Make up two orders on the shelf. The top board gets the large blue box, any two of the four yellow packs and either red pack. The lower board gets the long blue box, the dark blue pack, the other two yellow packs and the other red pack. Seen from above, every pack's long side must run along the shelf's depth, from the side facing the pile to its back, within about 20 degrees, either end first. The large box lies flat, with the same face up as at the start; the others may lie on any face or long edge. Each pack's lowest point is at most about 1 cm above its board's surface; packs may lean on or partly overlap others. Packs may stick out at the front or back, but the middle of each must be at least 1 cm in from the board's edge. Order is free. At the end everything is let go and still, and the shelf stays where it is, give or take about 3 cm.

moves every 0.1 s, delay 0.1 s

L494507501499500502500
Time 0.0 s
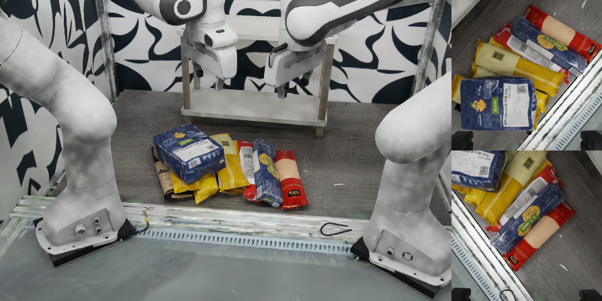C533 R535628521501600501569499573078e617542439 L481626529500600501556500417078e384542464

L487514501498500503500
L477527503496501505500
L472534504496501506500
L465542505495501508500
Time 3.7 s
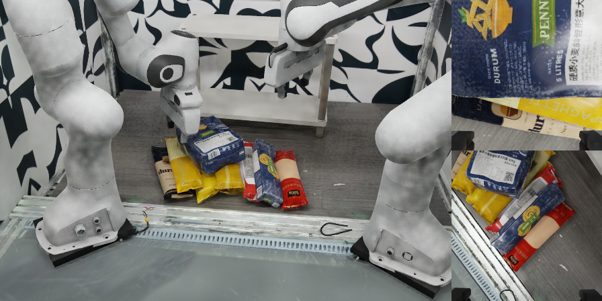C533 R535628521501600501569499573078e617542439 L457673544489599494548500412078e412536488

hold
hold
hold
R495505505500495503500 L501499499
R490511511501491505500 L501498498
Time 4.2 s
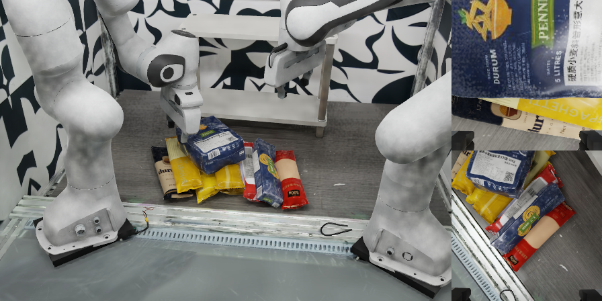C533 R535628521501600501568499574078e616542440 L457673544489599494548500412078e411536487

R482522520501485509500 L500497497501500499500
R476527526501480512500 L500496496
R471532532501475515500 L500496495
R469534535501472516500 L500496495501500499500
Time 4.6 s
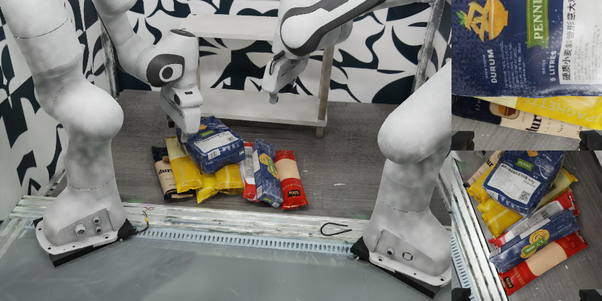C533 R527637529486599501546505589078e610539451 L457672543490599495548500412078e410536486

R466535536501472517500 L500496496
R470530532501476516500 L500496495501500498500
R478521523501482512500e464501531 L500498497
R481520522501483511500e460504524 L500498497
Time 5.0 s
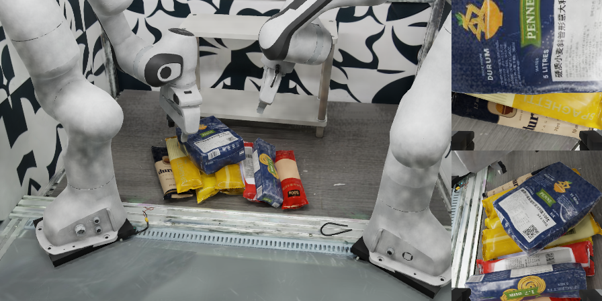C533 R515649541467594494510509599078e595536471 L457671541491600496548500412078e408536483

R484516518501486508500
R481519521500485509500 L500497498501499499500
R484515516501487508500 L500498498
R481520522501485511500 L500498497
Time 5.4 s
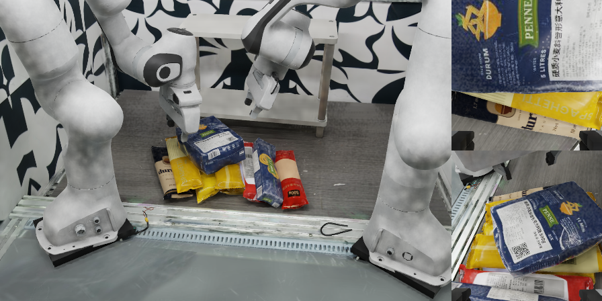C533 R508657549457589487486508599078e579539479 L457670541492600496548500412078e407536482

R478523523502480512500 L500498497
R478523525501482511500 L501498497
R482520522500486508500 L500497497501500499500
R487510512500490507500 L500498497
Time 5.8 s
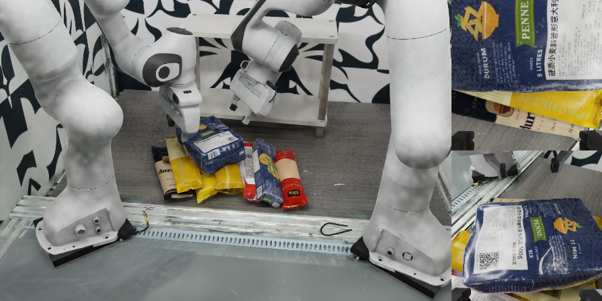C533 R500666557449583476460502592078e562546487 L457670540492600497548501412078e406536481

R492506510500493505500 L500498498
R497504505501497502500 L500499499
R497502501 L500500499
hold
